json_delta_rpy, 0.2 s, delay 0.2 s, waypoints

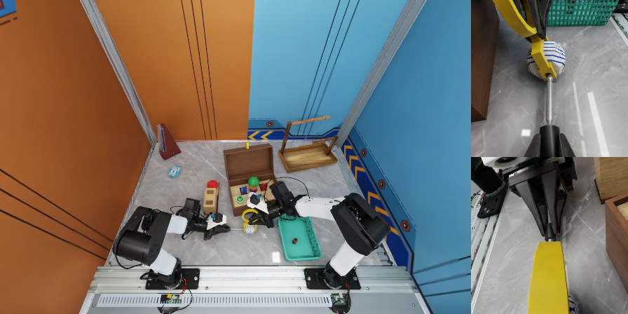R 202 -2 64, -20 85 -49, 94 2 -35, 10. L 184 106 29, 0 -91 -42, -100 0 0, 15. Camera -127 59 879, 65 1 -76, 0 -100 -1

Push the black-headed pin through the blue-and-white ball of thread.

{"right": {"position": {"x": 1.7, "y": -0.4, "z": 0.5}, "rotation": {"roll": 0.0, "pitch": -0.8, "yaw": -0.1}, "grip": 0.00}, "left": {"position": {"x": 1.8, "y": -13.4, "z": 0.6}, "rotation": {"roll": -0.2, "pitch": 0.0, "yaw": 0.3}, "grip": 0.00}}
